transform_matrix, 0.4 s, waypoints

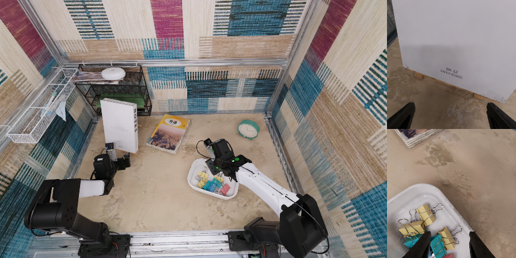R 307 -166 140, 55 17 -81, 48 -86 14, 46. L 389 318 84, 89 5 -45, 6 -100 1, 89. Camera -112 -70 902, 63 0 -78, -3 -100 -2
right matrix: 0.679 0.482 0.554 0.307 0.473 -0.864 0.172 -0.166 0.562 0.145 -0.815 0.140; gripper: 0.046
left matrix: 0.453 0.062 0.889 0.389 0.039 -0.998 0.049 0.318 0.891 0.012 -0.454 0.084; gripper: 0.089

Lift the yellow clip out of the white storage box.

right matrix: 0.724 0.675 0.144 0.259 0.678 -0.734 0.031 -0.093 0.126 0.076 -0.989 0.113
